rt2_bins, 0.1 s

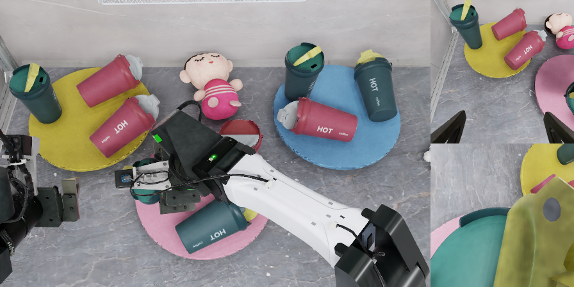R 340 118 146, 27 52 -81, 92 12 38, 80. L 295 299 225, 77 -1 -64, 0 -100 0, 93. Camera -4 -6 866, 51 3 -86, 1 -100 -2

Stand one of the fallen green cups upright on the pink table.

0 129 128 128 136 133 117 108 128 128 128 128 128 128 0
